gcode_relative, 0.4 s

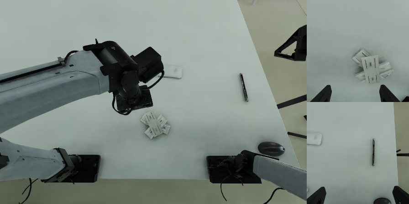R 280 -359 321, 48 -1 -88, -2 -100 0, 95. L 205 60 126, -1 -4 -100, 23 -97 4, 66. Camera 53 -2 564, 36 1 -93, 1 -100 0

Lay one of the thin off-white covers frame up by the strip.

T2 G91 G1 X-8.0 Y-33.8 Z-22.5 A1.4 B0.1 C4.2 S65.9
